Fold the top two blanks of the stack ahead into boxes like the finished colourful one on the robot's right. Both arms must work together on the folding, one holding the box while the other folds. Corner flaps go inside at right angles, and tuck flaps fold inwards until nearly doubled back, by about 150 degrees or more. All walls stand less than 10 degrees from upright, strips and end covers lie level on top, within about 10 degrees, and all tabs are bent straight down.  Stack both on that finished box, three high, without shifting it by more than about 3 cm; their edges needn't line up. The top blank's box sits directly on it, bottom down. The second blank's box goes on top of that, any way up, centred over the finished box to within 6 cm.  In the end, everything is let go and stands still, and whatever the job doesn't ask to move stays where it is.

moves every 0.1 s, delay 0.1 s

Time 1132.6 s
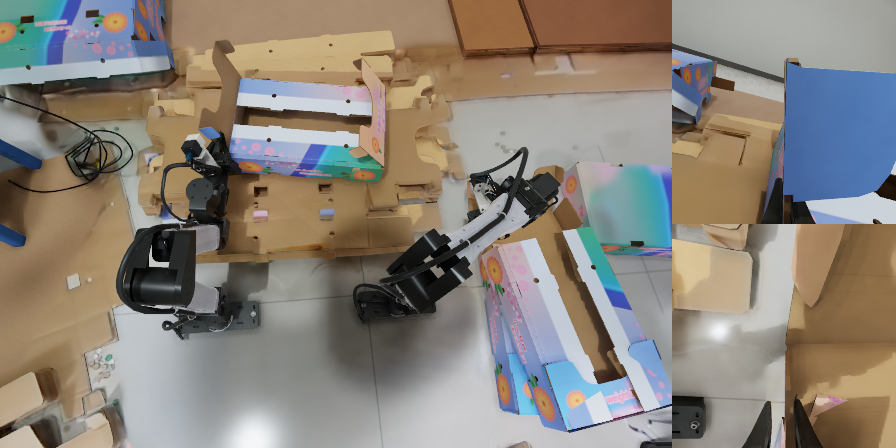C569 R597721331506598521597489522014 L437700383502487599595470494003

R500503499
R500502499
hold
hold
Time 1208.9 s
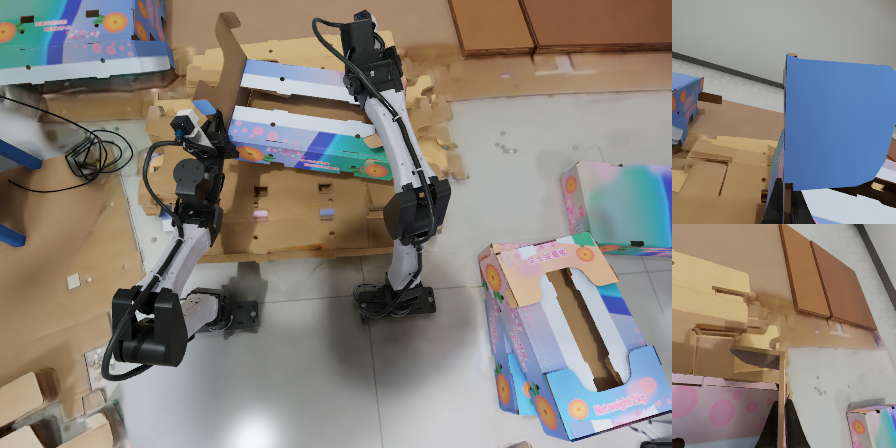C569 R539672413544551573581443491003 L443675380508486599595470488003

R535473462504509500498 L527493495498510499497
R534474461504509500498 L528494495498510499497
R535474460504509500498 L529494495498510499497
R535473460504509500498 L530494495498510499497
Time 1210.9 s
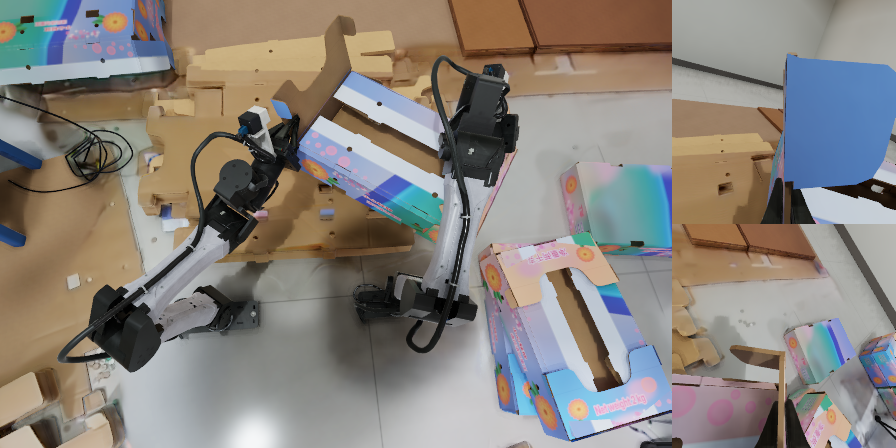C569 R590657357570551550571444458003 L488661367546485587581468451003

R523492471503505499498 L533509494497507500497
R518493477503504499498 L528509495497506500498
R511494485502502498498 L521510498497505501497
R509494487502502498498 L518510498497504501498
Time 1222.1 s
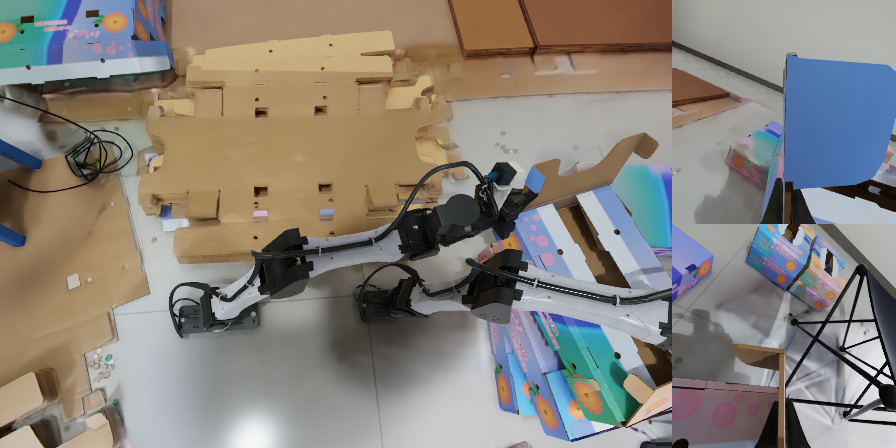C569 R674658254586552497529448419003 L602664327592488537531465412003

R504508501504499501498 L500511499
R505510501504498501498 L500516500
R505512501505498502498 L500519499499498502497
R505512501505498502498 L500519498
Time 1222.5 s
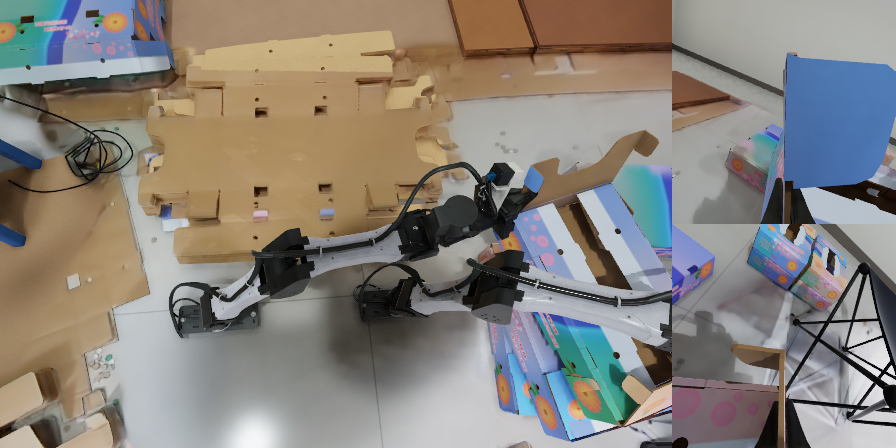C569 R674659253585552498529450418003 L602664327592486538531464412003

R505511502504498501498 L500517498
R504509502504498501498 L500516498
R504508502504498501498 L500515499
R504508502504498501498 L500516498
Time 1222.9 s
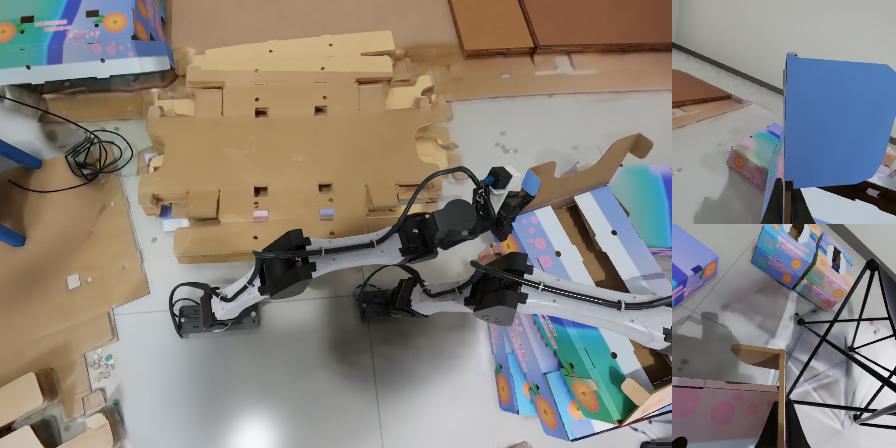C569 R675662253585553501531452418003 L602667327591487539532464412003

R504508502504498501498 L500516498499499502498
R503506502503499501498 L500514497
R502504501503499500498 L500513497
R501503501 L500512497
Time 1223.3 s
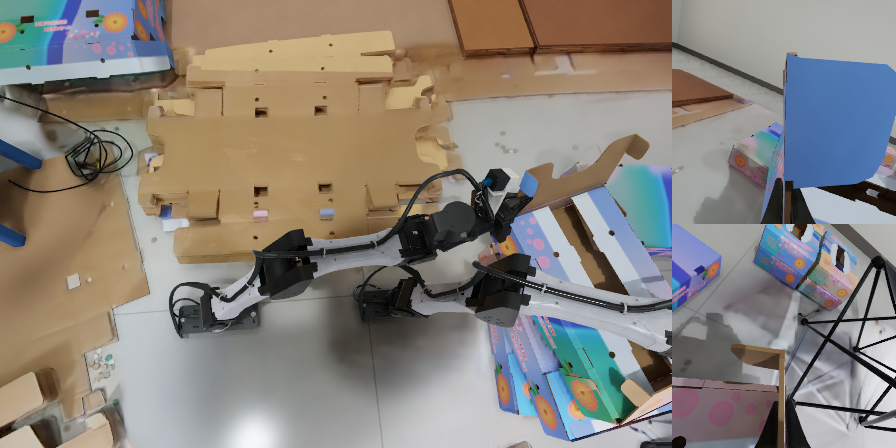C569 R676664253584554502532454417003 L602668327591487540533464413003

R501503502 L501511498
R501503502 L501511498
R501502502 L500511498
R501501502 L501511498
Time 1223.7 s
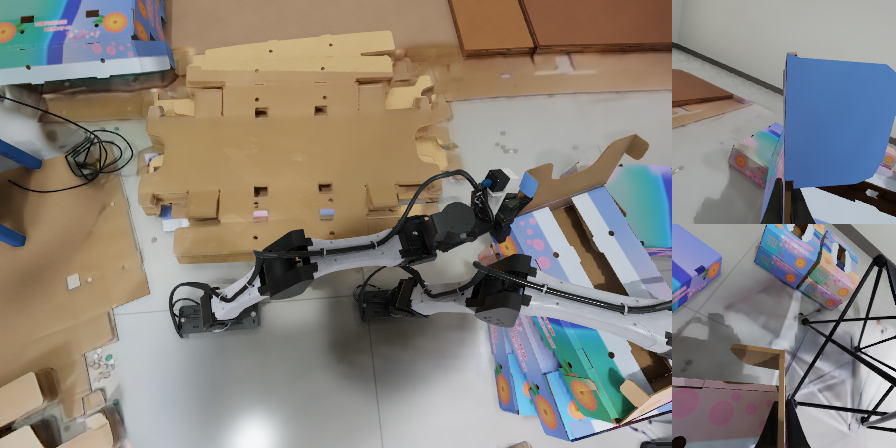C569 R676664253584554503532455416003 L602669327591487540533464413003

R500500502 L501508498
R500499502 L500505498
R500498502 L500504499
R500496503 L500503499
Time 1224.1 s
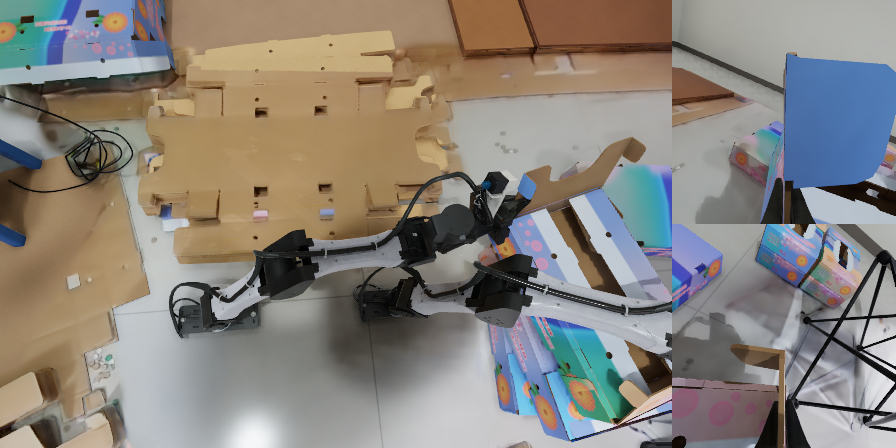C569 R676666253583555503532456416003 L602670327591487540533464413003

R500495503
R500495503
R500495503
R500495503
R500495503
R500495502
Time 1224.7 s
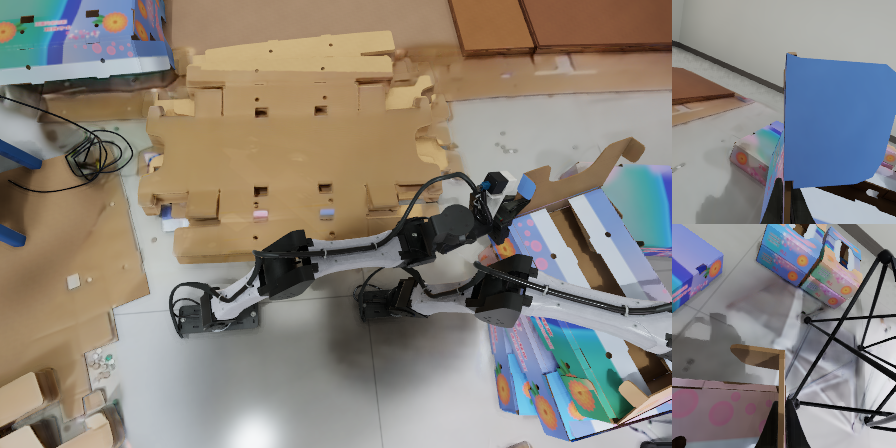C569 R676666253583555503532456416003 L602670327591487540534464413003

R500496502 L501502500
R500496502 L501502500
R500496501 L501503500
R500497501 L501504500
R500497501501499500498 L501506500
R500498501 L500507501
R500499501 L500508501
R501504499502500501498 L500507501
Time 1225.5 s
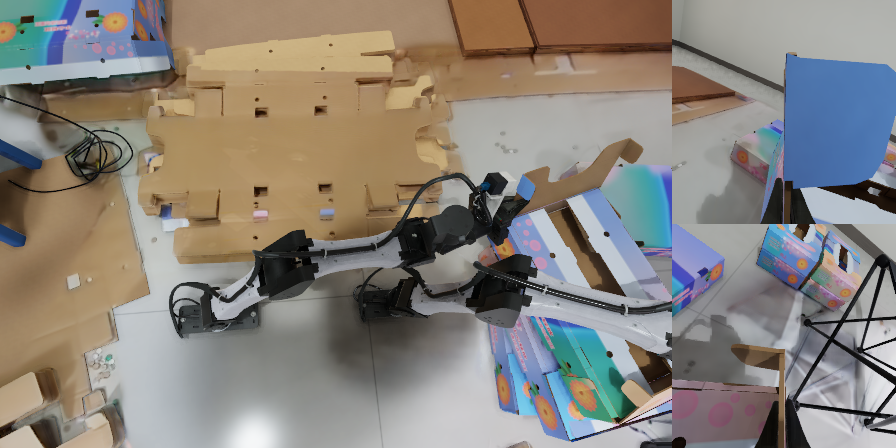C569 R676664254584554504533456416003 L602671327591488541534464413003

R500505498 L500504501499500499497
R500505498 L500502501
R500505497
R500505497
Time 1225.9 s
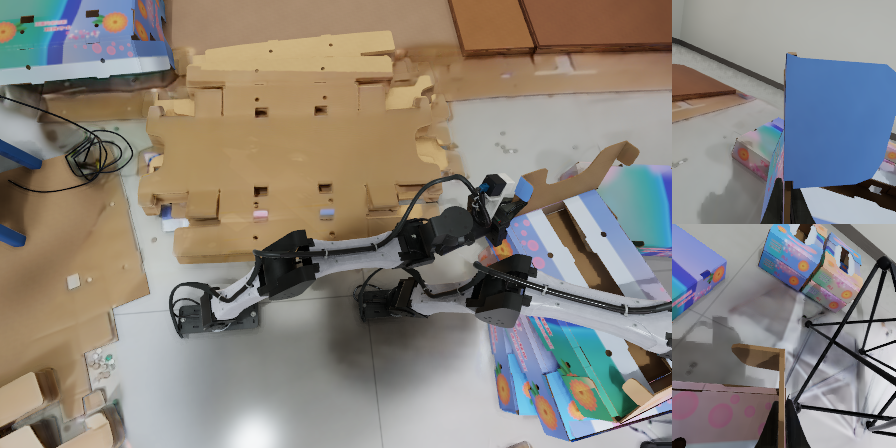C569 R676664254584554505533457416003 L602673327591489541534464413003

R500505497
R500505497
R501505497
R501505498
R501505498
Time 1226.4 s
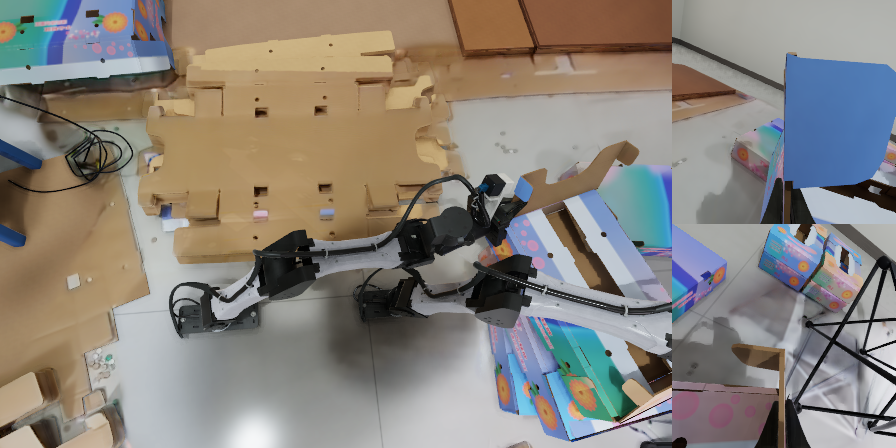C569 R676664254584554506533458415003 L602673327591489541534463414003

R501504498
R500504498
R500504497
R500503497
R500503497
R500503497
R500502497
R500502498
R500502498
R500501498
hold
R500501499
R500502498 L501501500
R500503498500500501498
R500504498 L501502499
R500504498501500501498 L501503500
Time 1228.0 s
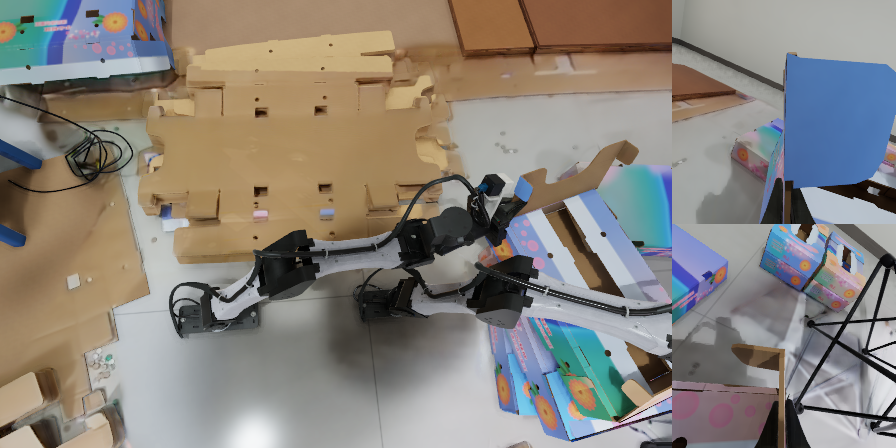C569 R677665254584554507533459415003 L601673327591488541534463414003

R500504498 L501504500
R500504499 L501505500
R500505499 L501505500
R501505500 L501505500
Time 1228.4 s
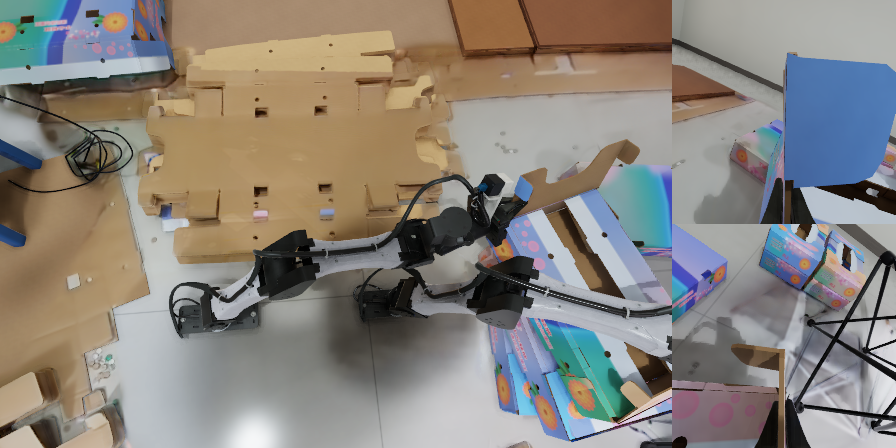C569 R677665253584555506533459415003 L601672327590488541534463414003

R501504500 L501505500
R501504500 L501505500
R501504500 L501506500
R500504500 L501505500
R500504500 L501504500
R500504500 L501504500
R500502500 L501503500
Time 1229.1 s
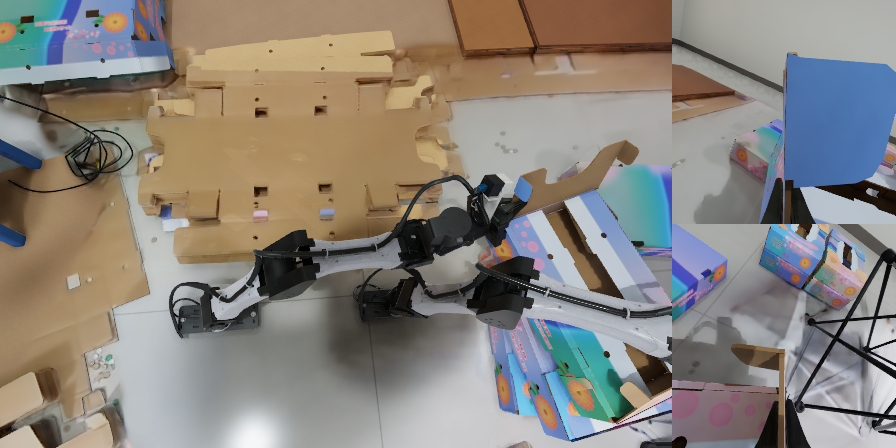C569 R677666253583555506533460415003 L601673327591488541534463414003

L501503500
L501502500
L501502500
L501502500
L501502500
L501502500
L501502500
L501502500
L501502500
R500500500500500500514
hold
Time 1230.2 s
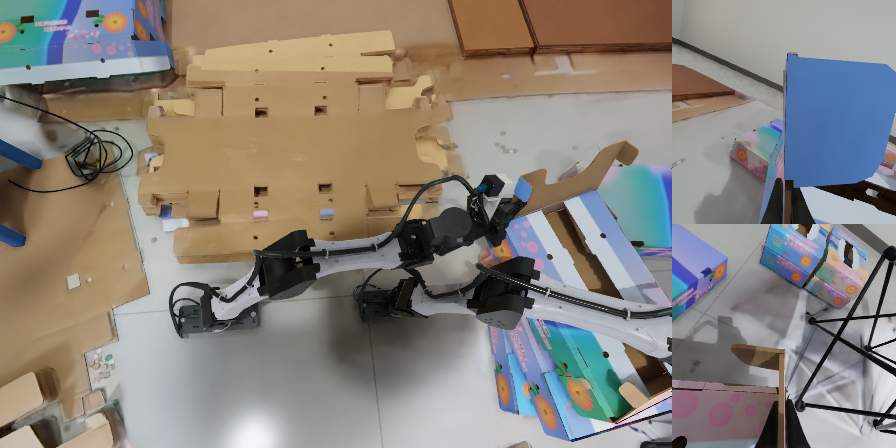C569 R677667253583556506533460415004 L601673327591488541534463414003

hold
R500499501501500500491
R500499501501500500490
hold
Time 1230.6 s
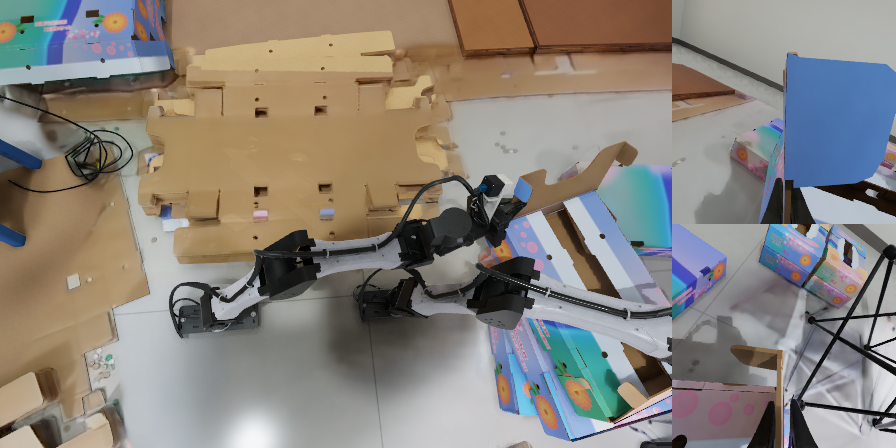C569 R677667253583556506533460415006 L602674327591488541534463414003

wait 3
R500498501
R500498501
R500498501
R500498501
R500498501 L499498500
R500498501 L499498500
R500498501
R500498501
R500498501
R500498501
R500498501500500499505
R500498501500500499505
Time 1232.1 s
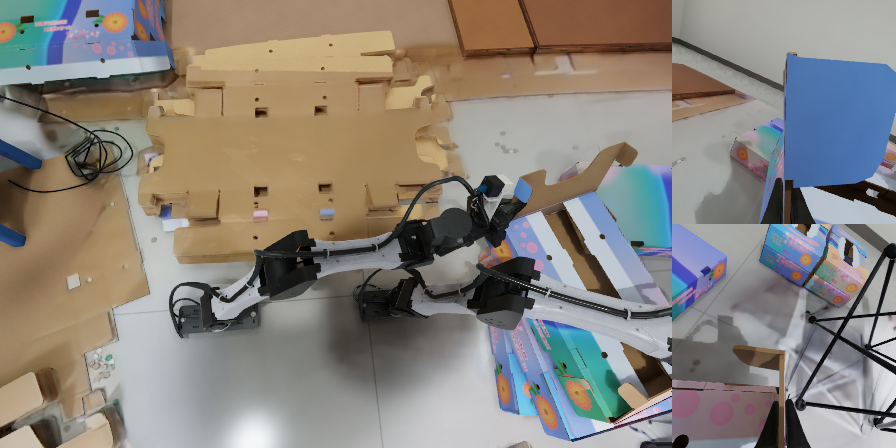C569 R677667253583556506533460414003 L602674327591488541534463414003

hold
hold
hold
hold
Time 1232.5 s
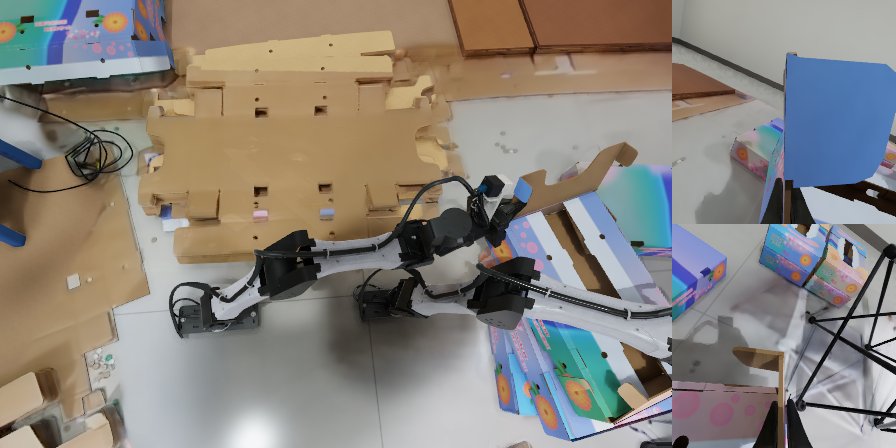C569 R677667253583556506533460414004 L602674327591488541534463414003

hold
hold
hold
hold
hold
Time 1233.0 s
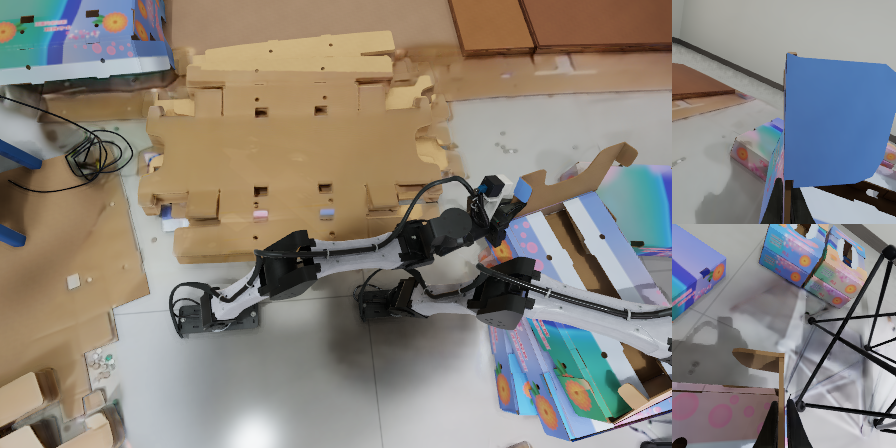C569 R677667253583555506533460414004 L602674327591488541534463414003

R499498500500500500508
R499498500500500500508
R499497501
R499497501
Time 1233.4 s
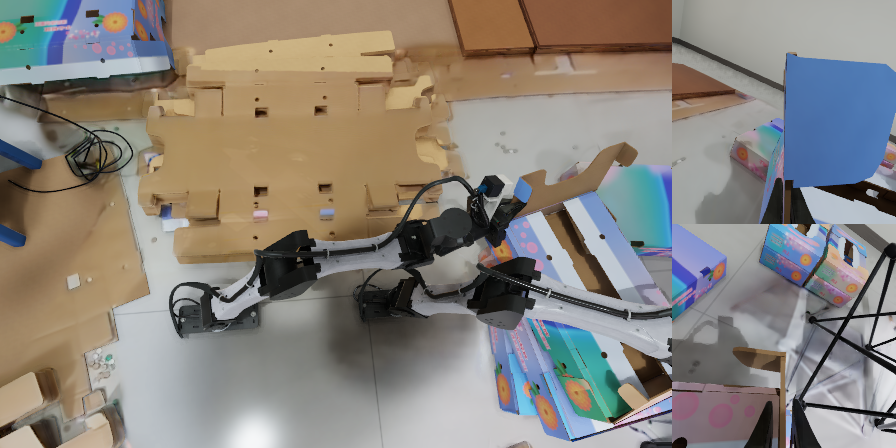C569 R677667253583556506533461414012 L602674327591488541534463414003

R499497500
R499497500
R500497500499500499512
R500497500499500499512
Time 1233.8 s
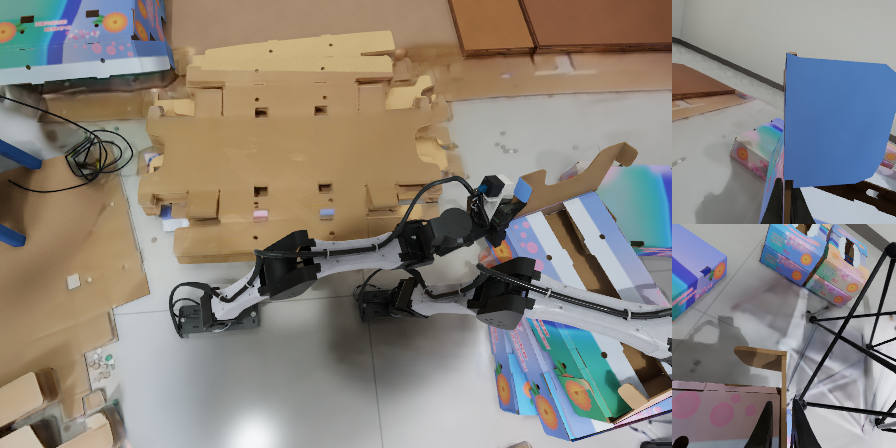C569 R677667253583556506533461414015 L602674327591488541534463414003

R500498500499500499506
hold
hold
hold
R499499500500500500513
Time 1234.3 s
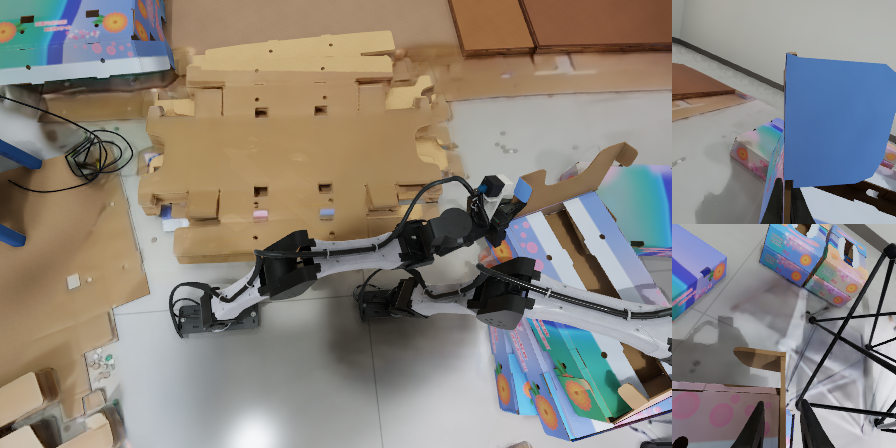C569 R677667253583556506533461414023 L602674327591488541534463414003

R499500500500500500513
R499500500500500500506
hold
hold
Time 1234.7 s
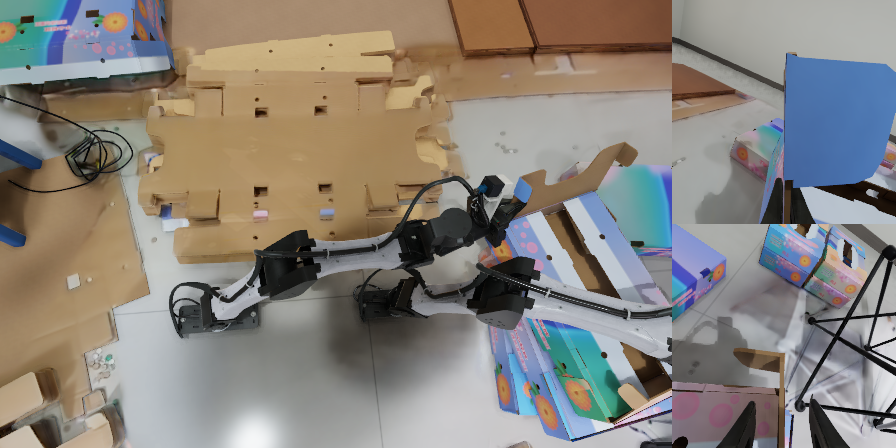C569 R677667253583555506533460414036 L602674327591488541534463414003

R500502500
R501503500
R501503500
R501503499
R501503499
R501503500
R501503500
R501503500
R501503500
R501503499
R501503499
R501503500
R501503500
R501503500
R501502500
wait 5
L500501501
L500502501
L500503502
L500504502
L499505502
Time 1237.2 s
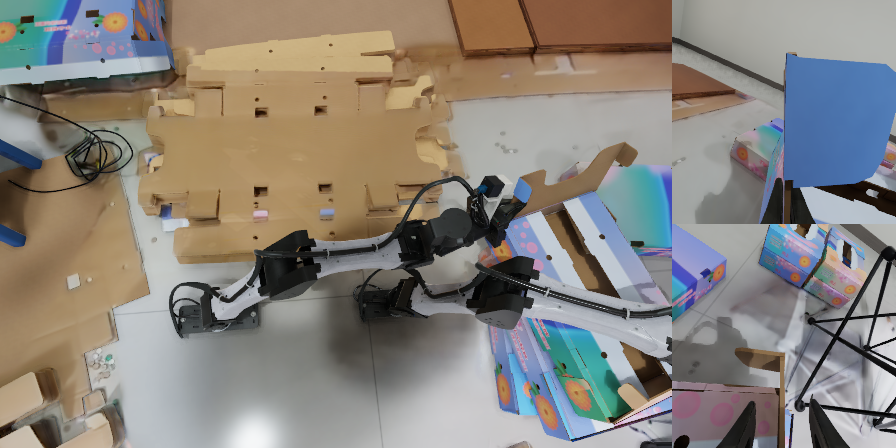C569 R677666253583555506533460414036 L602674327591488541534463414003

L499507503499500500497
L500506503
L500504503
L500503503
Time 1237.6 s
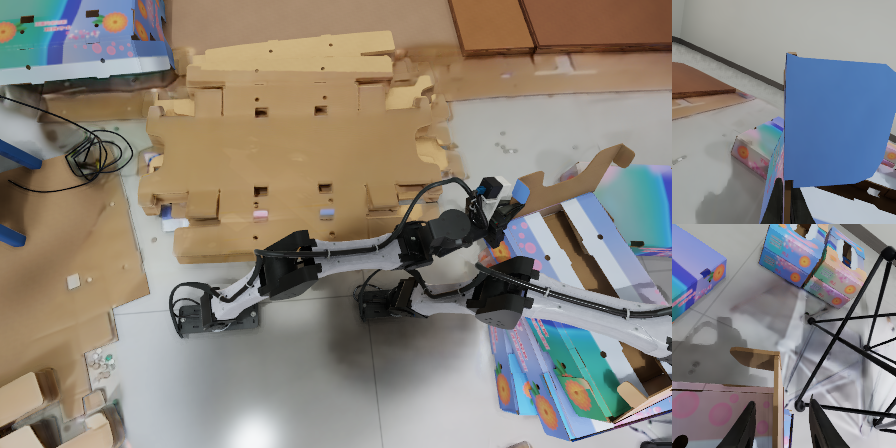C569 R677666253583555506533460414036 L602675327591488541534463414003

L500503503
L500503502
L500503502
L500502502
L500502502
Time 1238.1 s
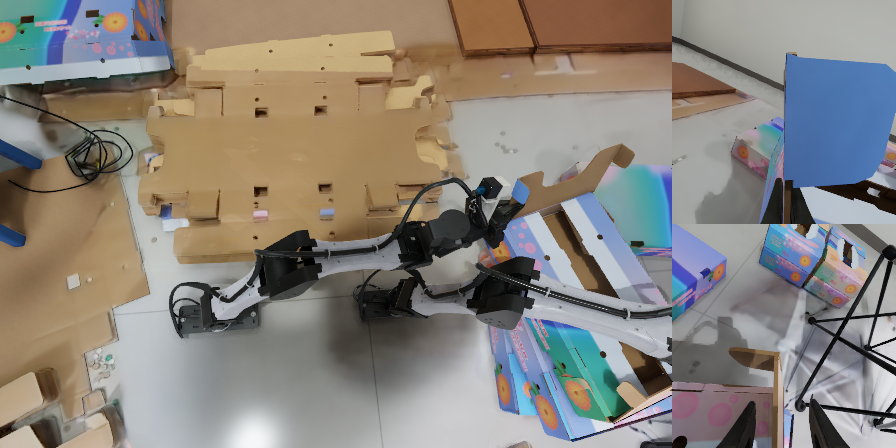C569 R677667253583555506533460414036 L601676327591488541534463414003

L500502501
hold
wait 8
L501500499500501500509
hold
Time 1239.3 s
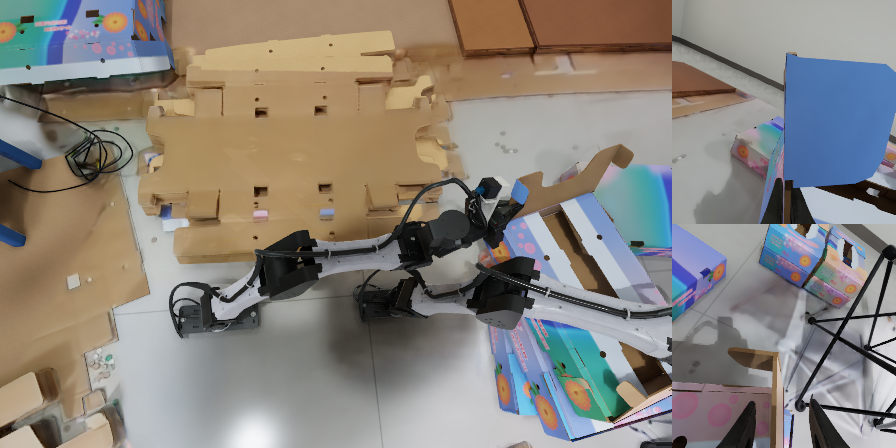C569 R677667253583555506533460414036 L601676327591488541534462414003

hold
hold
hold
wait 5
L500500500500500500514
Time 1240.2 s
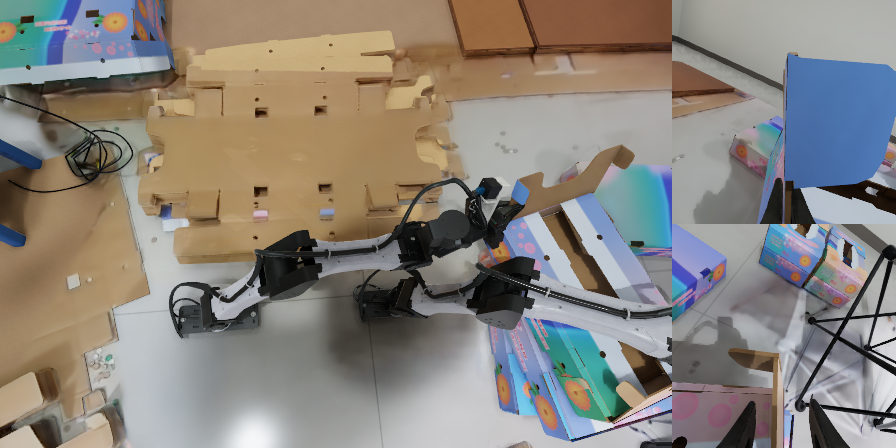C569 R677667253583555506533460414036 L602676327591488540533462414003

hold
L500500502500499500496
L499500503500497500490
L499500503
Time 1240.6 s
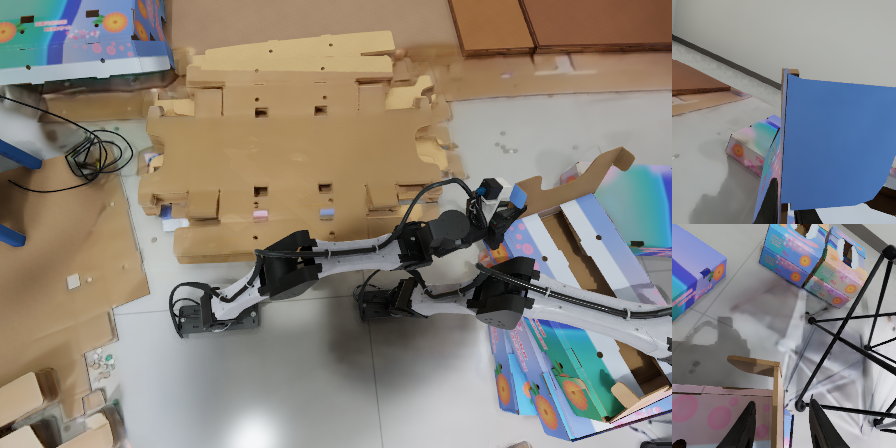C569 R677667253583555506533460414036 L602676326592488538531462413006

L499500503
L499500504
L499500504
L499500503
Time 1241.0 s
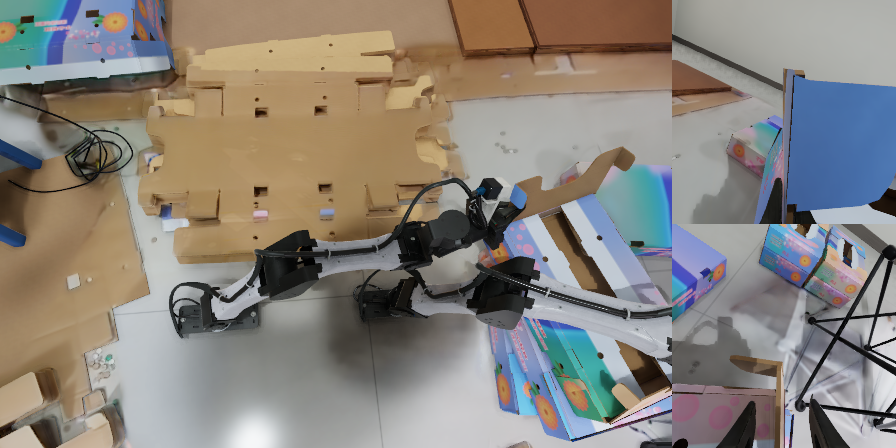C569 R677667253583555506533460414036 L602676326591488539532462413003

hold
hold
hold
hold
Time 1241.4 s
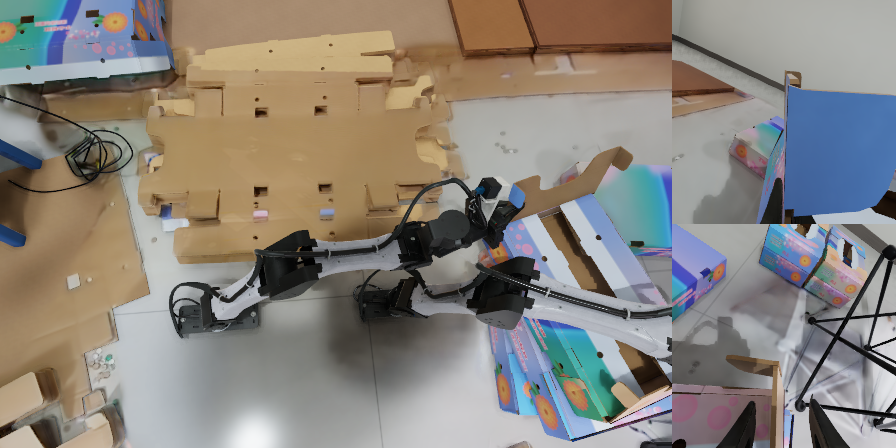C569 R677667253583555506533460414036 L602676327591488540533461414003

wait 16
L500500500500500500505
L500500500500500500505
hold
hold
hold
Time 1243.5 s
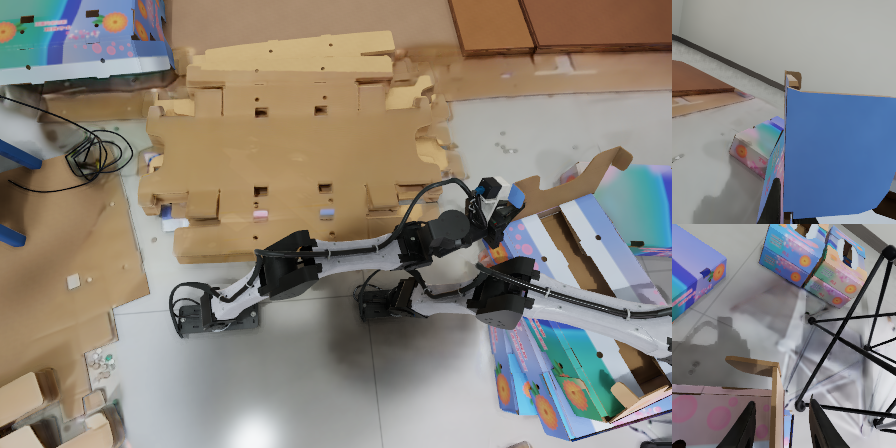C569 R677667253583555506533460414036 L602676327591488540533461414006

hold
L500500500500500500506
L500500500500500500506
hold
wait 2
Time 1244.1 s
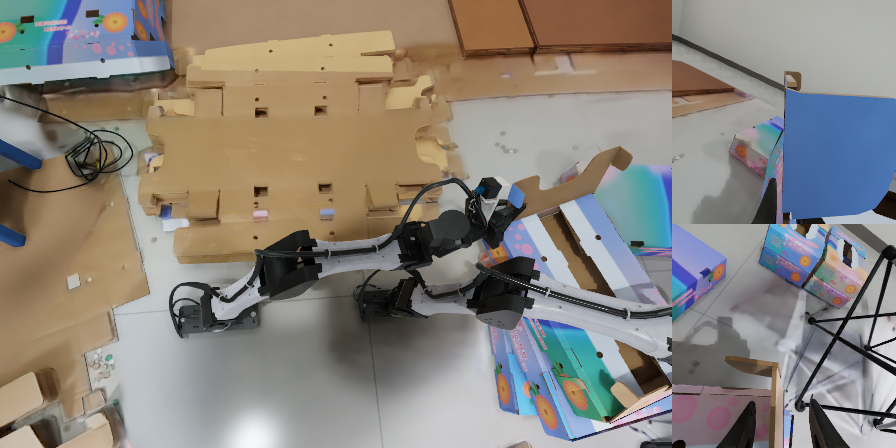C569 R677667253583555506533460414036 L602676327591488540533461414011

hold
L500500500500500500507
L500500500500500500507
hold
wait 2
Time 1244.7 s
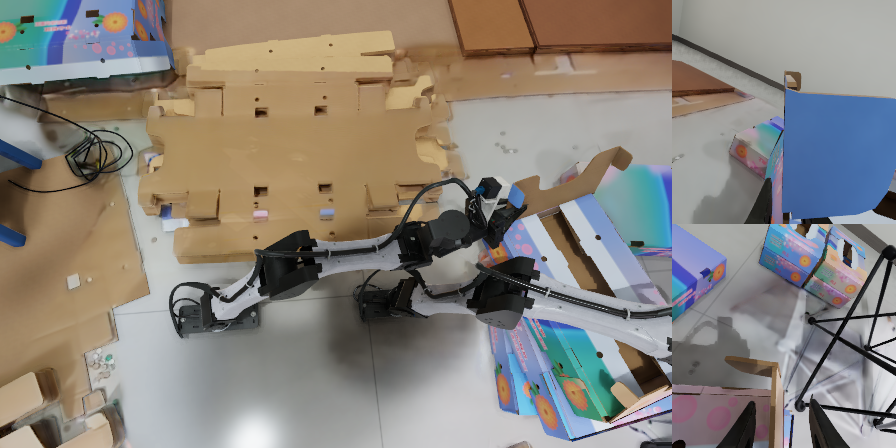C569 R677667253583555506533460414036 L602676327591488540533461414017

hold
L500500500500500500506
L500500500500500500506
hold
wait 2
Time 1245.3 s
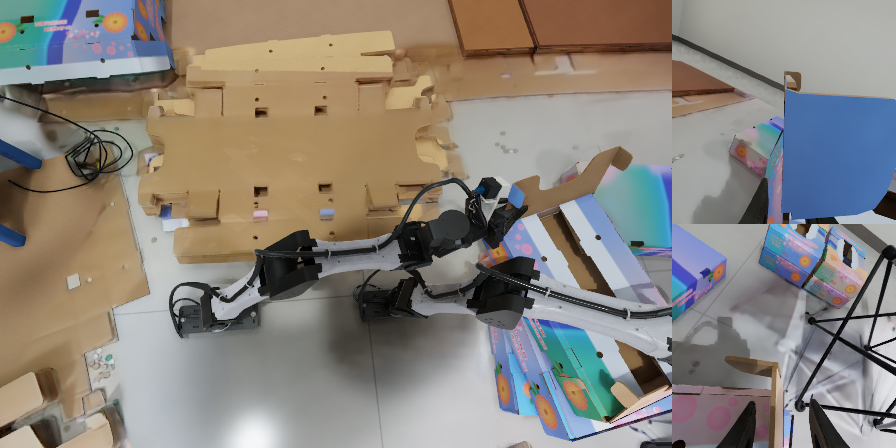C569 R677667253583555506533460414036 L602676327591488540533461414022

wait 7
R500500500500500500490 L501500500500500500495
R500500500500500500490 L500500500500500500495
R500500500500500500494
L500503500
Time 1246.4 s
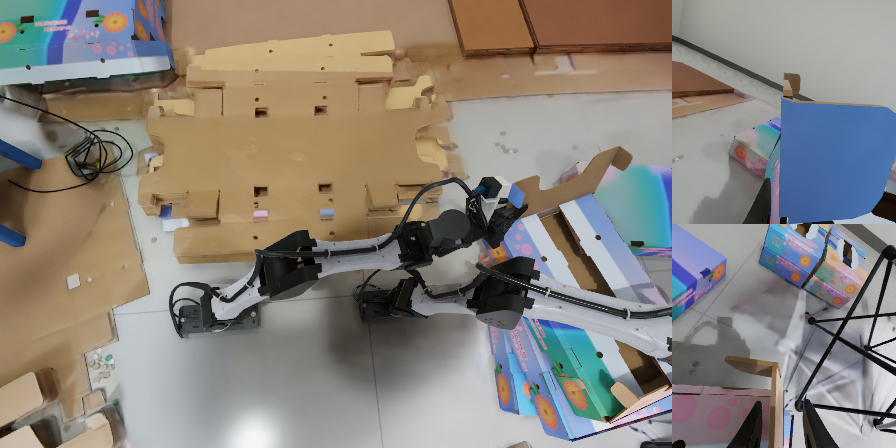C569 R677667253583555506533460414027 L602675327591488540533461414019

L500503500
L500503500
R500500500500500500492 L500503500500500501494
R500500500500500500492 L500503500500500501494
L500503500
L500503500
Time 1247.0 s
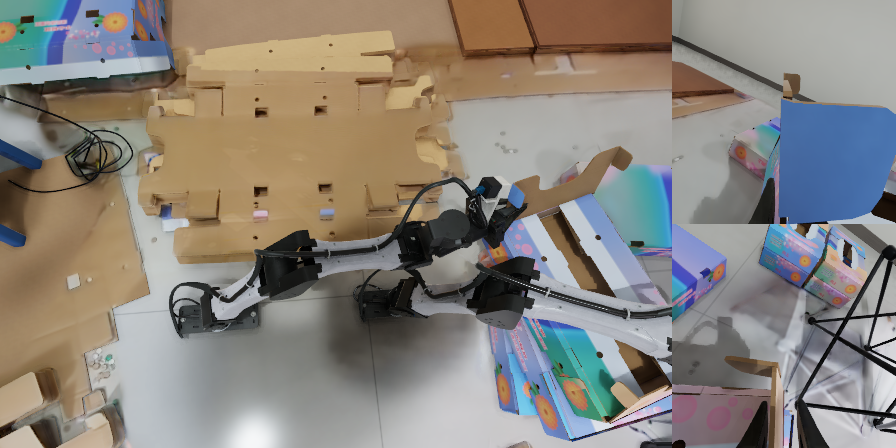C569 R677667253583555506533460414019 L602675327591488540533461414013

L500503500
L500503500
R500500499500500500494 L500502500500500500495
R500500500500500500493 L500503500500500500495
L500503500
L501503500
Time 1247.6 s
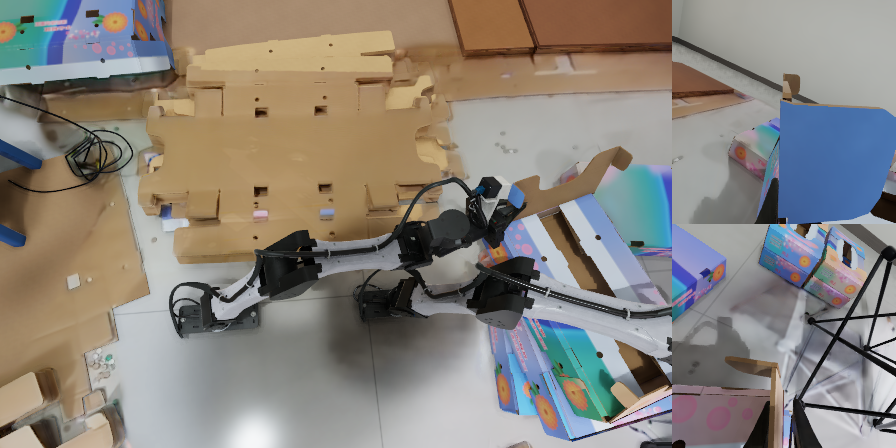C569 R677666253583555506533460414012 L602675327591487540533461414008

L501504500
L500503500
L501503500
L501504500
L500503500
L500503500
L501503500
R500501500500500500495
R500501500500500500495
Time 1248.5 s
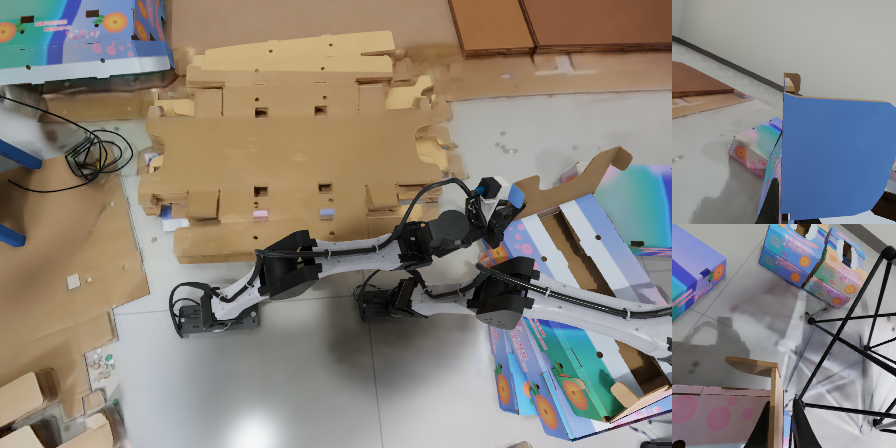C569 R677666253583555506533460414010 L601676327591488540533461414008

hold
hold
hold
hold
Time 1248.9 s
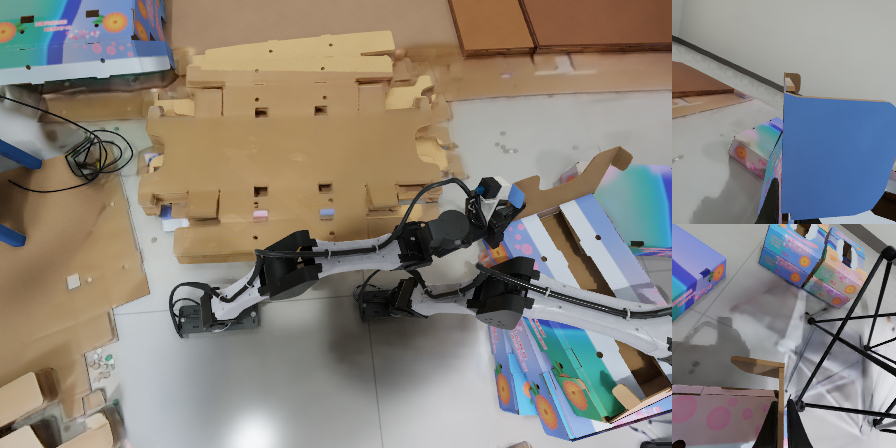C569 R677666253583555506533460414005 L601676327591488540533461414008

L500501500500500501492
L500500500500500500492
hold
hold
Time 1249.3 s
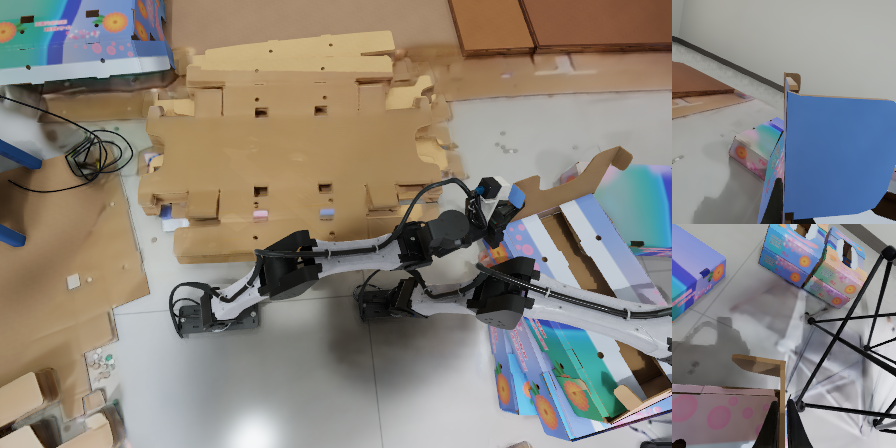C569 R677667253583555506533460414005 L601676327591488540533461414003

hold
R499499500500500500496
hold
hold
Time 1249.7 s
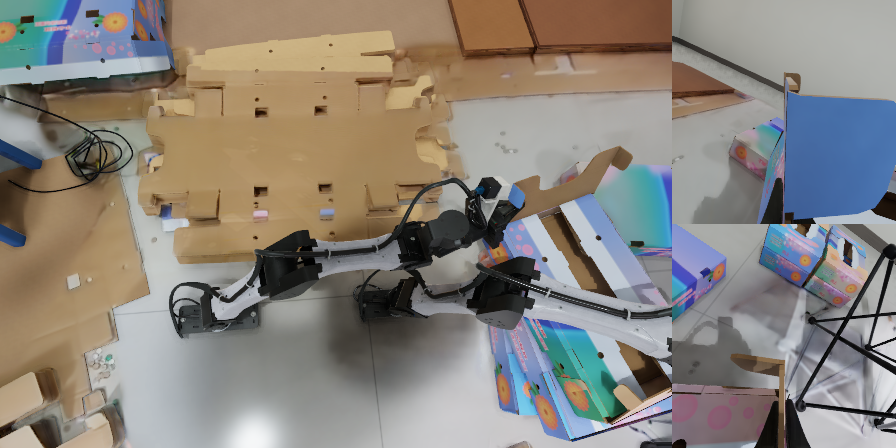C569 R677667253583555506533461414003 L601676327591488540533461414003

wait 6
R499498500 L501499500
R500498499 L501497499501500501497
R500497499 L501494499
R500496499 L501492499
R500493500499500499498 L501489500
R500491501497500498498 L501487500502501500497
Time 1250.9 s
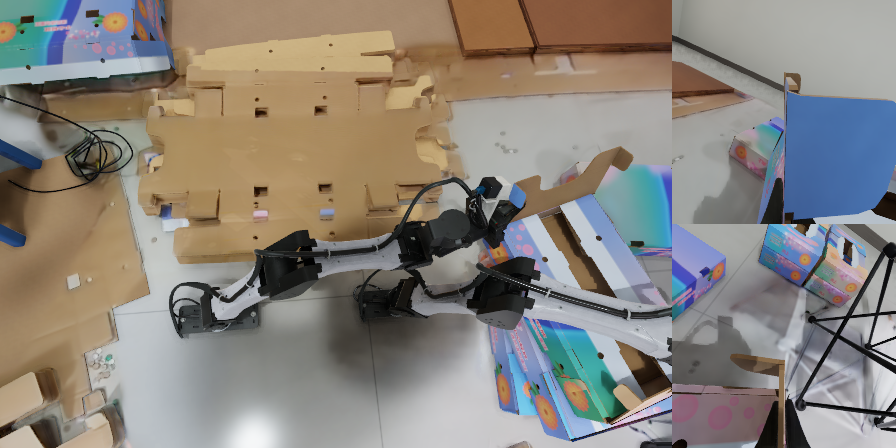C569 R677667253583556506532461414003 L602675327591488540533462414003

R499487502496500497498 L501483501
R498483503494500497498 L502479500503501500497
R497478503492500496498 L502475500503501499497
R497473506490500494498 L502473500504501499497
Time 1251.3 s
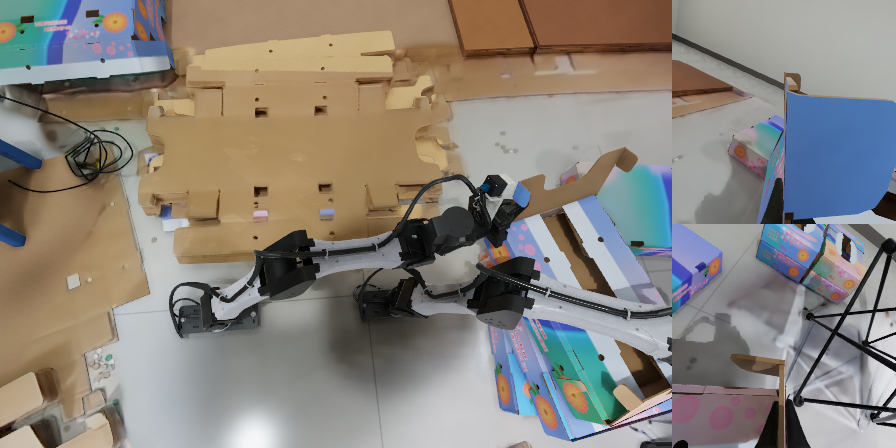C569 R676667252582557503532459414003 L602673326592490539533463413003

R497472506490500494498 L502473500504501498497
R495470506489500493498 L502472500504501498497
R494467505489501492498 L501472500503501497497
R493467505489501493498 L500472500503501497497
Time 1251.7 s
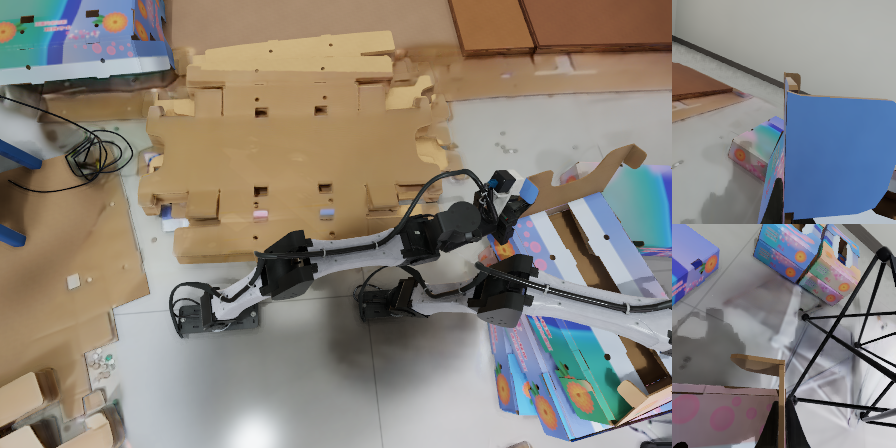C569 R677665253583556500531454417003 L603669326592491539533465413003

R493470503491501493498 L499476500503501497497
R494474502492501494498 L500481501503501497497
R494477501493501495498 L500484501502501497497
R494478501494500495498 L499485501502501497497
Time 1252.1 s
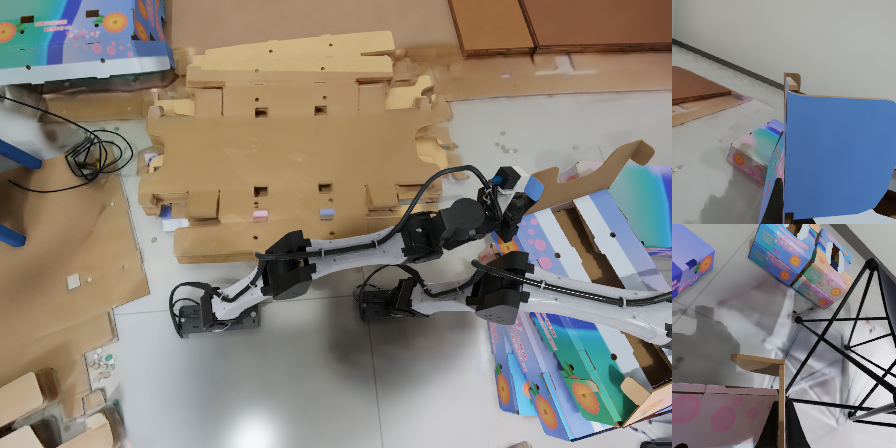C569 R676662254584554497530449419003 L604666326592490538533465412003

R494479502495500495498 L498484501502501497497
R494478502495500495498 L498484501502501497497
R494480502496500495498 L497484502502500497497
R496484503497499496498 L497487502502500497497
